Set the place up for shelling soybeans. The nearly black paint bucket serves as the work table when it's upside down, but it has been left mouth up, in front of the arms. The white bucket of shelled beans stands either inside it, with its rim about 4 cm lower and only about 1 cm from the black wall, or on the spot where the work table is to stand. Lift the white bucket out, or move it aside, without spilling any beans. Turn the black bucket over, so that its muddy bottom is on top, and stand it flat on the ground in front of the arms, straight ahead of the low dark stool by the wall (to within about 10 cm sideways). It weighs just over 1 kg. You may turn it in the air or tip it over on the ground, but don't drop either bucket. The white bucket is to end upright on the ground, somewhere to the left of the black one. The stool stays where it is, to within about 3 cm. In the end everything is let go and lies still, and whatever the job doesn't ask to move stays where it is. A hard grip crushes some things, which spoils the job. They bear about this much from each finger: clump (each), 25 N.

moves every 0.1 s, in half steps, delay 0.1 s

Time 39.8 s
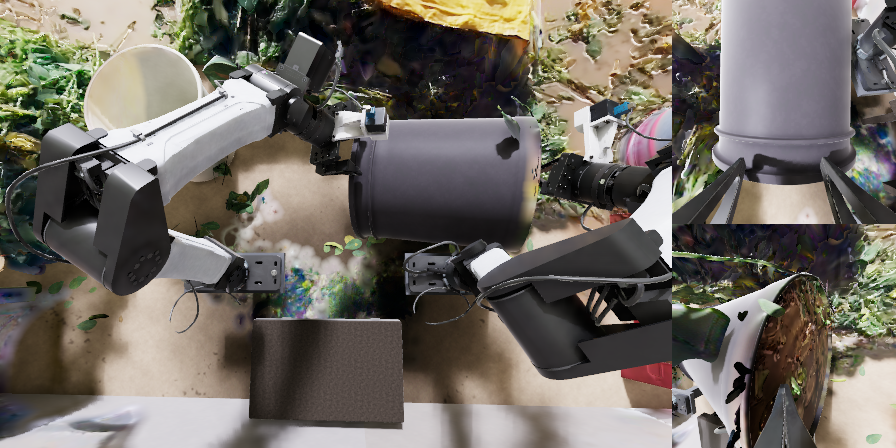C581 R577639293469585542592538490000 L504648304564576487485496401078

R369430507503504540500 L483474490504504502500
R365434504501504540500 L484468495
R365442502499506540500 L486466499
R371448503499506536500 L486470497
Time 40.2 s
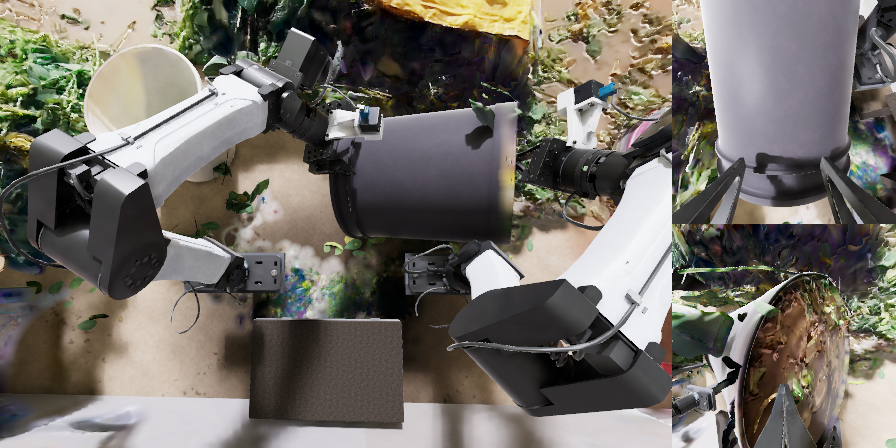C581 R563630296465583544590542493000 L502645304564576487484497401078

R373456501497506536500 L483470492
R379464502493508534500 L483468492
R389472506493508530500 L480466494
R397478509492512523500 L478462494
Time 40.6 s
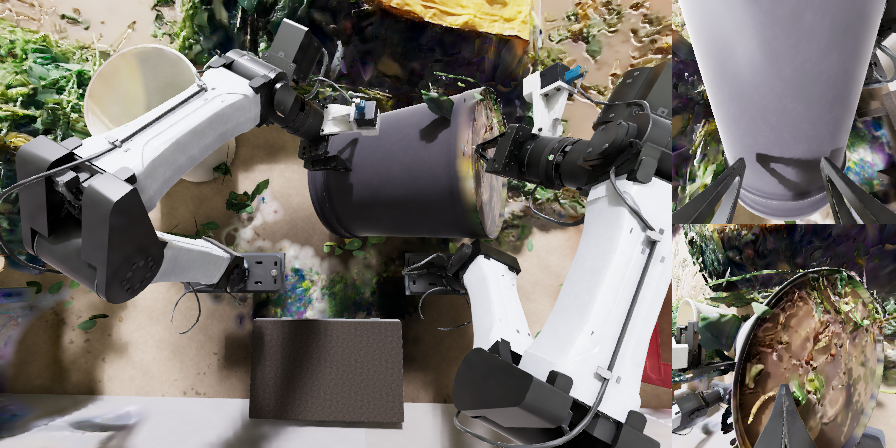C581 R545622298456578545586551497000 L500641304563576487484497401078

R407484512492514517500 L474460494
R416488519495518512500 L473458492
R450496518495520508500 L481468488
R454498524497522506500 L481470486
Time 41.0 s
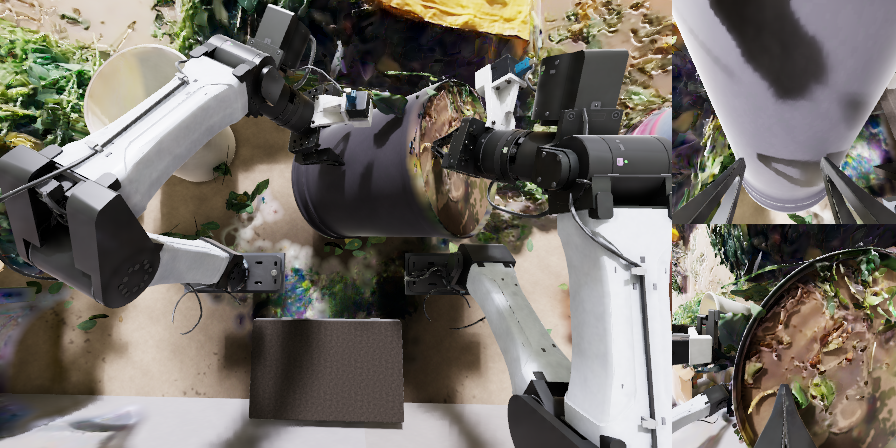C581 R528619298449576541583556498000 L496637305563577488485498401079

R447500528500522502500 L479470486
R435498528504516500500 L477466490
R429500528504514500500 L469468491
R431504532502518500500 L469474491502504496500
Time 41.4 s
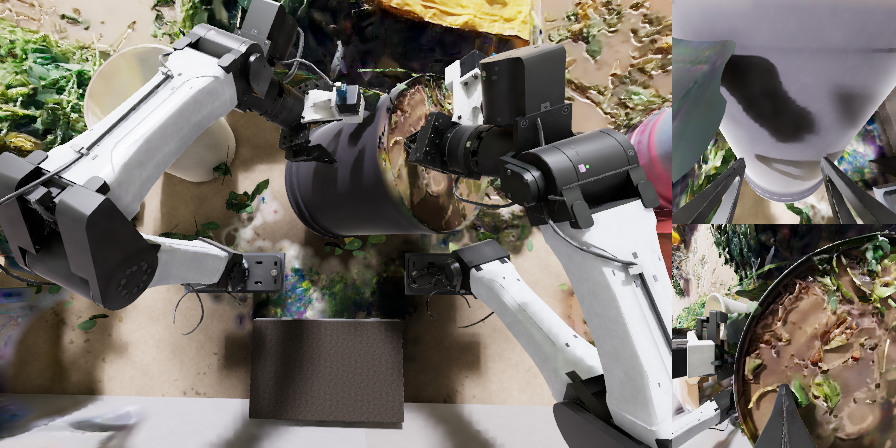C581 R518619300450576542582557495000 L493634306562577488485497401079

R445504527502516500500 L473480490501504494500
R482490521502516500500 L459488492501504494500
R517476516502516500500 L446490497503506492500
R527474510504512498500 L454492494503506492500
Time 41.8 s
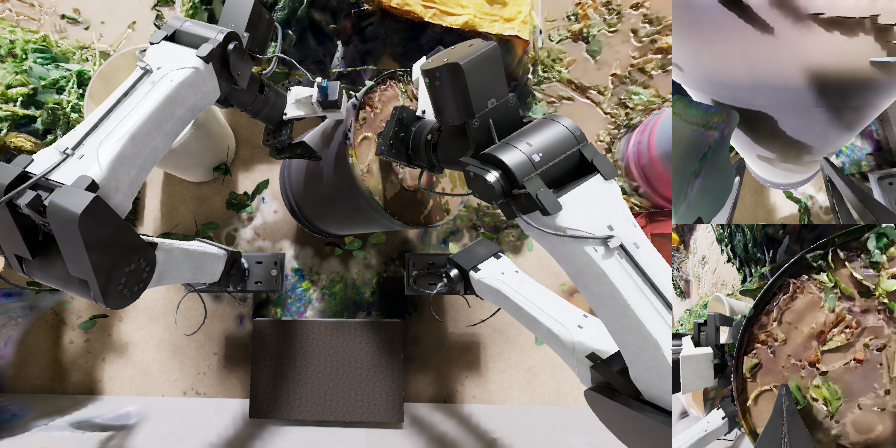C581 R511620301451578540582556491000 L485633307563577489486498401079

R540448507508508501514 L442498493501506494500
R550434500510504501510 L441504491499508494500
R552434497510500501508 L447504489497508494500
R557438487510496501519 L441512491495508494500
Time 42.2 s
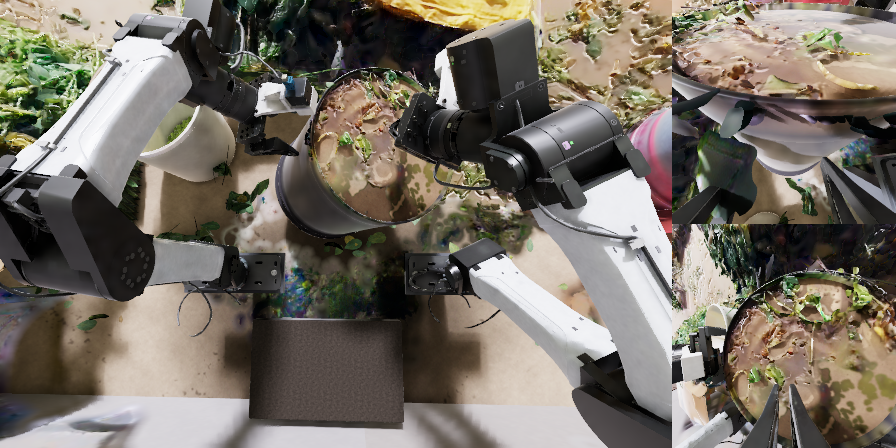C581 R518614303455578543581556485012 L475634309564577491487500401079

R562450479506492501519 L443512491497508492500
R552462480506490499511 L459506488497508492500
R548466478506486499521 L455512488495506492500
R548474474506484501520 L455518488493506491500
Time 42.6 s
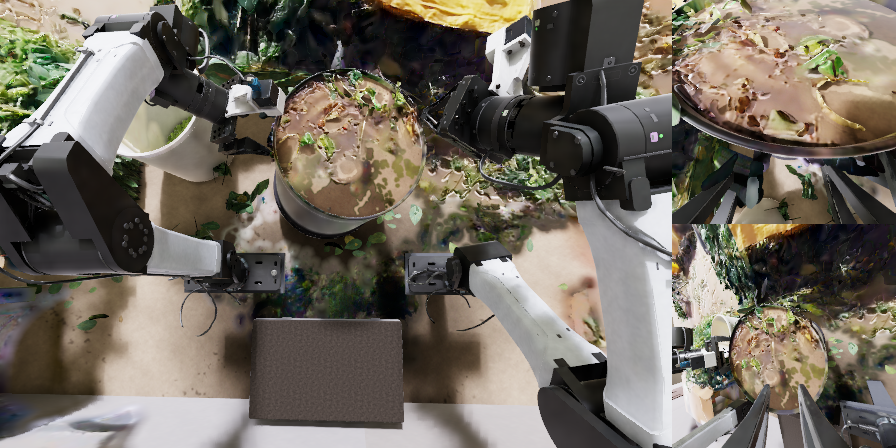C581 R529607302456577546581556482035 L463637311563577491486500401079

R546478480506486501531 L455526486485498491500
R534480481508484501521 L457532484479490492500
R506484482508480501531 L471528481477488492500
R495486488510484501520 L482524478477488492500
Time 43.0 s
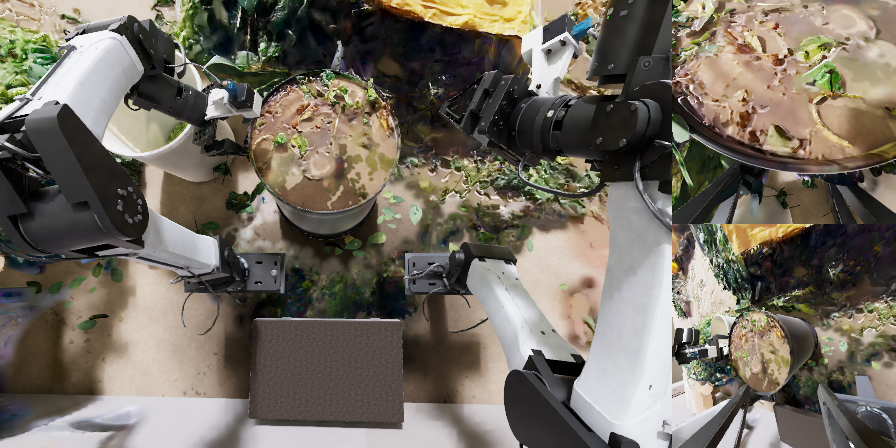C581 R538605300455578544580557482080 L452644313564577491491497401079

R493488493510488499511 L479518482478488496500
R494488497510492499500 L475514486482488500500
R496486500510494499500 L471488487488486499506
R496486500510494499500 L467468491494484497506
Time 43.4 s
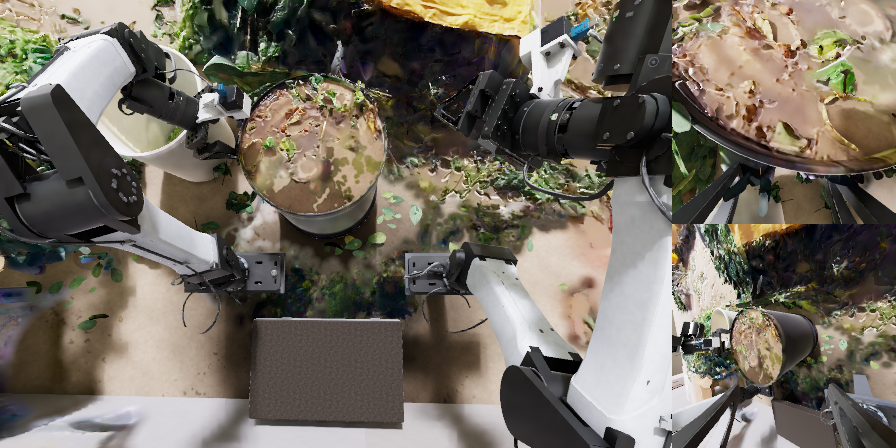C581 R537605299453577543581557485090 L447647314563577491495493400080

R496488500510496499500 L473466488496486498500
R498490500508498499500 L486462481498488498506
R500494502 L496458478500490498506
R501498506 L498452480502488498500
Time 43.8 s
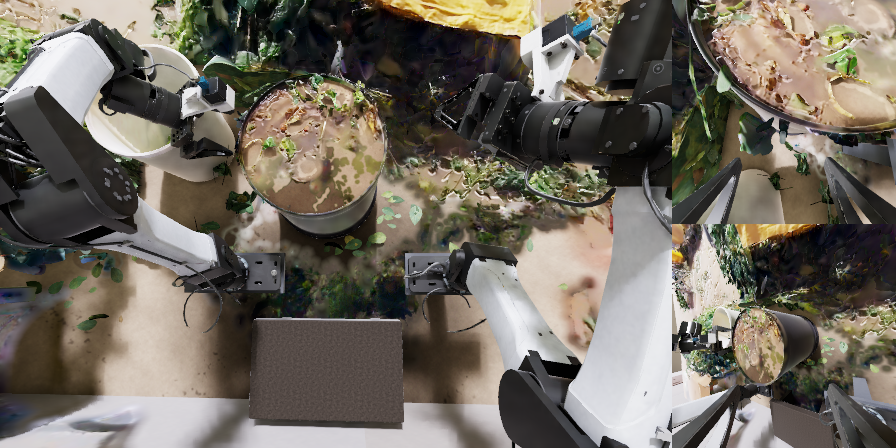C581 R537604298453576545581557489090 L441644315563577498503495400088

R501500506 L498456480500488496500
R501500506 L502462482498488496500
R502500504 L504468482496488496500
L506470482496490496500
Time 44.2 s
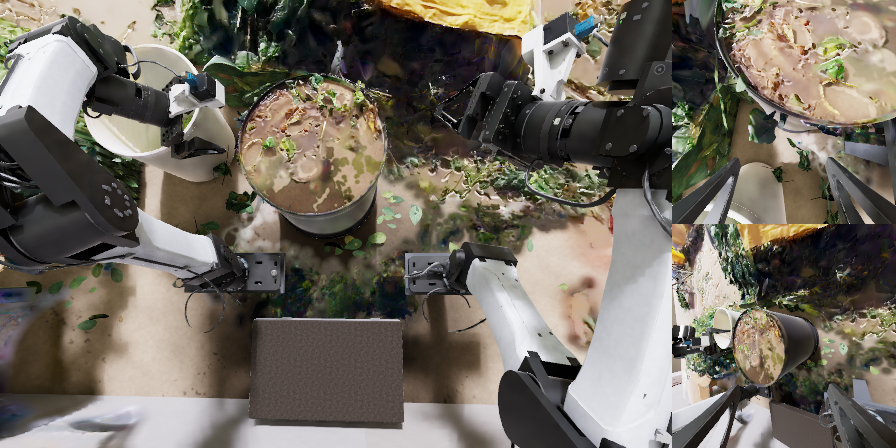C581 R537603299453575546581557490090 L439639316563578505508500400089

L503468484498490496500
L503468484498490496500
L505474484496490496500
L510480483494494495500
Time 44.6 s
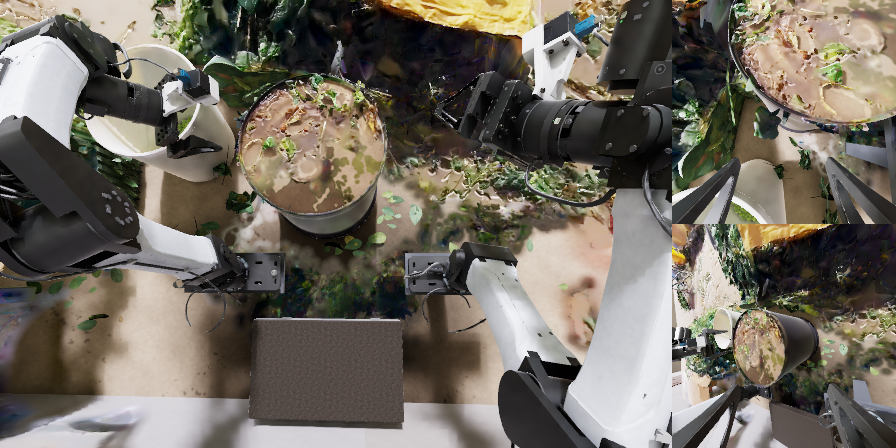C581 R537603299453575546581557490090 L438637316562578509512502401089

L510484483494496495500
L510486483494496495500
L510488483494496495500
L510488483494496495500
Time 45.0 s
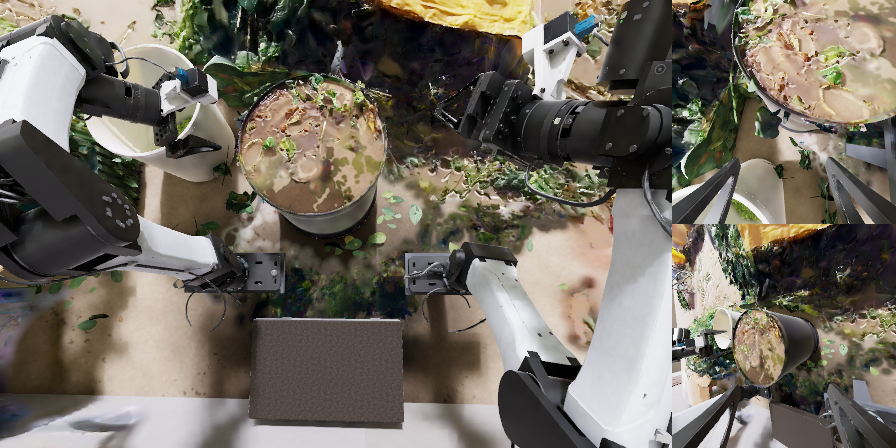C581 R537603299453575546581557490090 L438636316563577510513502401089

L509490485494498497500
L507494487494498497500
L505500490
L505502494
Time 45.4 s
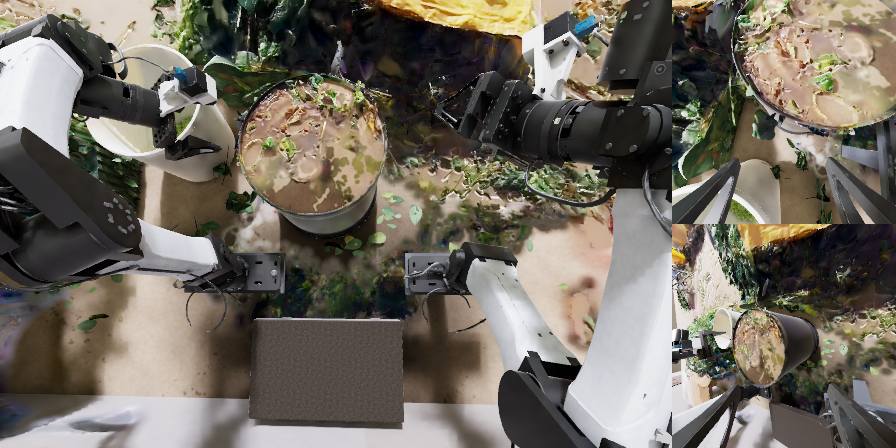C581 R537603299453575546581557490090 L439634314563577509514500401089

L502502498
hold
hold
hold
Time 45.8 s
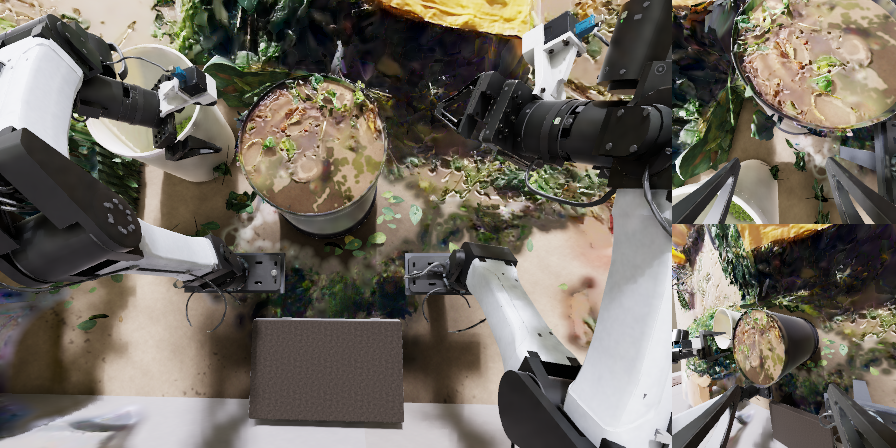C581 R537603299453575546581557490090 L439634314564577509514499401089

hold
hold
hold
hold
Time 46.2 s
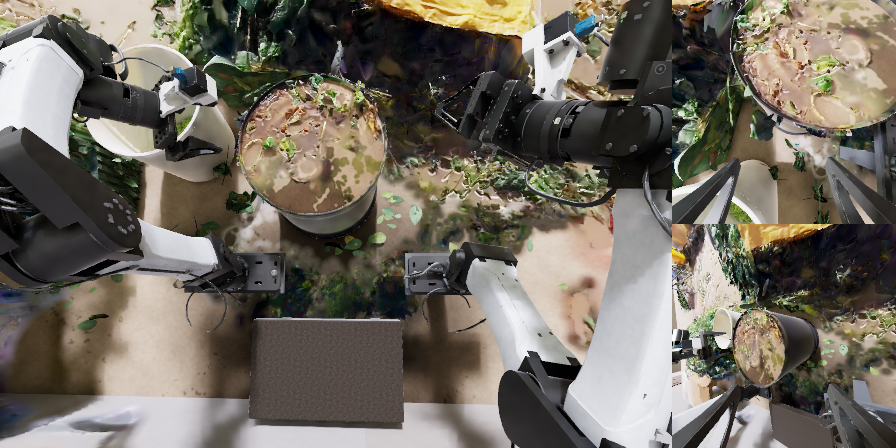C581 R537603299453575546581557490090 L439634314564577509514499401089

hold
hold
hold
hold
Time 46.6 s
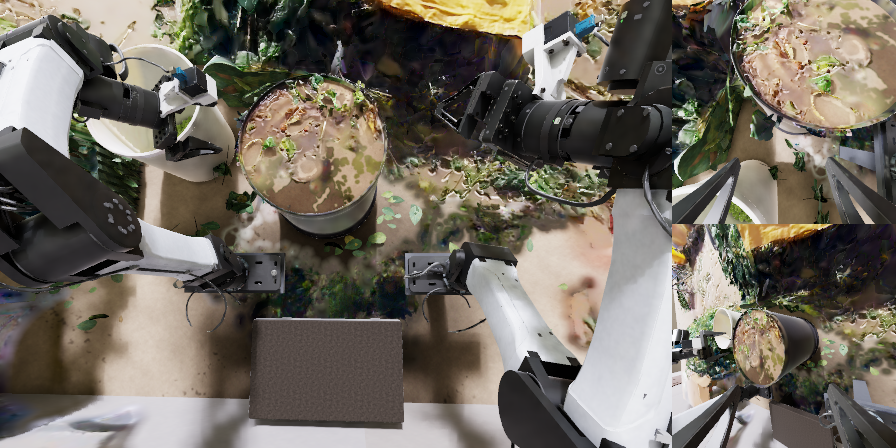C581 R537603299453575546581557490090 L439634314564577509514499401089

hold
hold
hold
hold
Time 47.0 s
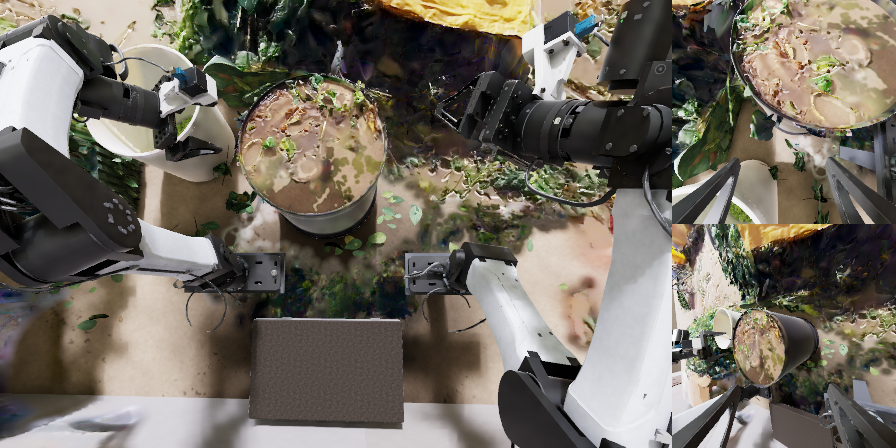C581 R537603299453575546581557490090 L439634314564577509514499401089

done
